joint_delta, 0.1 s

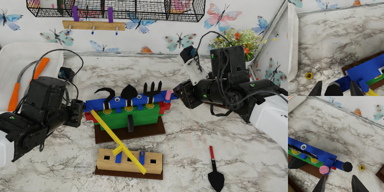R joints 16 87 71 -30 -12 -12, 393 -158 208, 61 39 -69, 53 -85 -1, 42. L joints -26 81 51 -12 -9 -9, 368 156 155, 74 -17 -65, -23 -97 0, 43. Camera 1 -4 698, 59 -7 -80, -3 -100 6

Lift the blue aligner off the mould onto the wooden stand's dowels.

R480503483532470479501 L500500500500500500499
